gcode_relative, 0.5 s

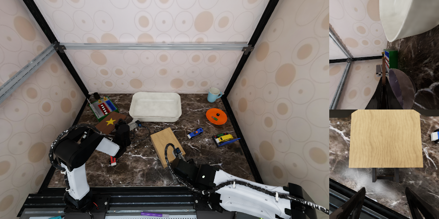R 142 -141 74, 45 21 -87, 43 -90 1, 83. L 427 215 97, 91 37 -17, -15 -7 -99, 5. Camera -58 -53 795, 64 -2 -77, -1 -100 1

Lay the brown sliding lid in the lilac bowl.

T1 G91 G1 X0.0 Y0.0 Z0.0 A0.0 B0.0 C0.0 S84.2
T2 G91 G1 X0.2 Y0.0 Z-0.8 A0.0 B0.0 C0.0 S0.0
